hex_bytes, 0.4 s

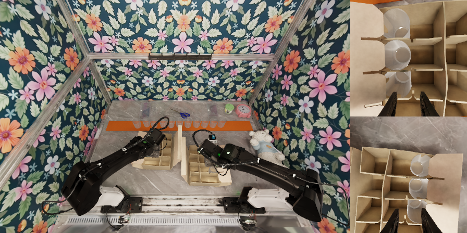R 191 740 319, 4 90 44, 100 -6 5, 31. L -135 778 378, -6 91 41, 99 10 -7, 32. Camera 883, 0 78 63, 100 0 0

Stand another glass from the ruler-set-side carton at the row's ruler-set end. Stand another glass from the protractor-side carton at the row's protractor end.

6F37888C78207DC70DA8B80F7E97FA7F98037F9A67
